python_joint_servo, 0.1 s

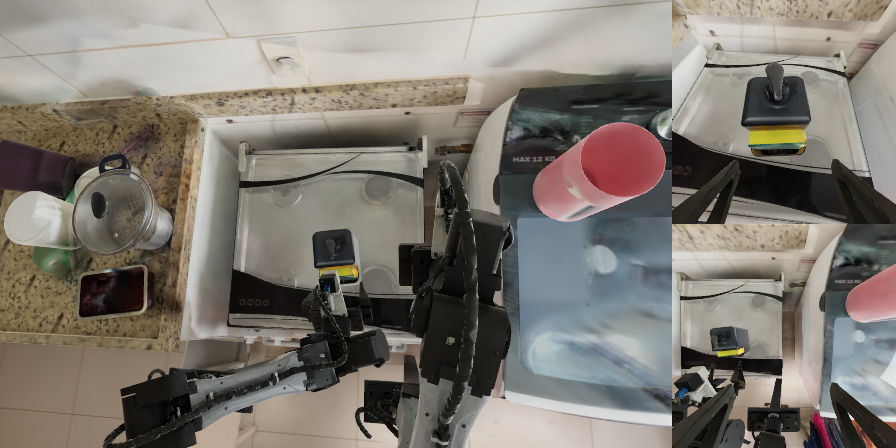R joints -13 77 98 -84 -6 -12, 275 -272 317, 46 1 -89, 1 -100 0, 93. L joints -72 107 61 -29 -50 -71, 231 -74 75, 78 7 -62, 9 -100 1, 93. Camera 172 -212 937, 23 17 -96, 3 -99 -16
right.servo_j([-0.219, 1.341, 1.703, -1.463, -0.112, -0.204])
right.gripper.move(0.093)
left.servo_j([-1.260, 1.870, 1.069, -0.500, -0.869, -1.236])
left.gripper.move(0.093)

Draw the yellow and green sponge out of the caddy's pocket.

left.servo_j([-1.182, 1.923, 1.021, -0.326, -0.821, -1.124])
